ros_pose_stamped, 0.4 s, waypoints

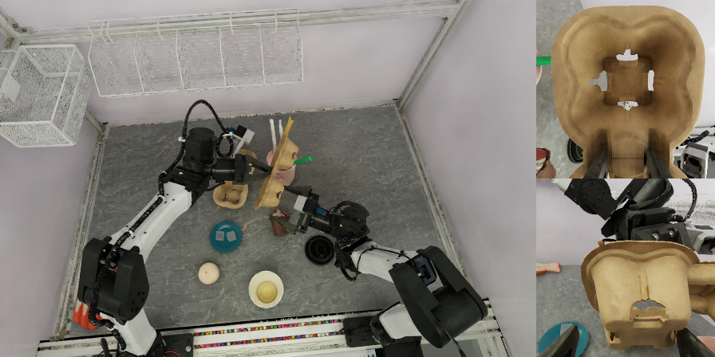R 318 -55 203, 46 89 8, 87 -46 19, 78. L 393 -33 234, -4 -98 -21, -32 -19 93, 30. Camera 54 -17 895, 43 -2 -90, -9 -100 -2
right_pose: {position: {x: 0.3178, y: -0.0552, z: 0.2028}, orientation: {x: -0.541, y: -0.407, z: -0.662, w: 0.321}}
right_gripper: {position: 0.0783}
left_pose: {position: {x: 0.3928, y: -0.0335, z: 0.2341}, orientation: {x: 0.766, y: -0.139, z: 0.089, w: 0.622}}
left_gripper: {position: 0.0305}

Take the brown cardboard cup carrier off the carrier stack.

right_pose: {position: {x: 0.3257, y: -0.0516, z: 0.2134}, orientation: {x: -0.532, y: -0.407, z: -0.674, w: 0.312}}
right_gripper: {position: 0.0779}
left_gripper: {position: 0.0266}
